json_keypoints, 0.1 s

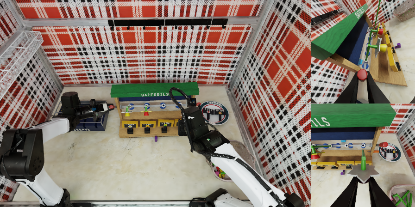R 314 -204 225, 79 2 -61, 2 -100 -1, 24. L 419 149 192, 44 -86 -25, -76 -21 -61, 19. Camera -130 -72 877, 64 1 -77, 0 -100 -1
{"right": {"points": [218.3, -206.8, 298.0, 313.0, -182.2, 225.1, 314.0, -225.8, 224.8]}, "left": {"points": [365.9, 253.1, 221.9, 403.6, 145.3, 180.3, 433.4, 153.6, 204.1]}}

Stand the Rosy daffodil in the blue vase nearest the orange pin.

{"right": {"points": [220.1, -206.5, 299.4, 315.1, -193.7, 226.5, 315.6, -213.7, 226.3]}, "left": {"points": [362.5, 251.1, 223.6, 409.8, 146.8, 186.5, 425.1, 151.3, 198.5]}}
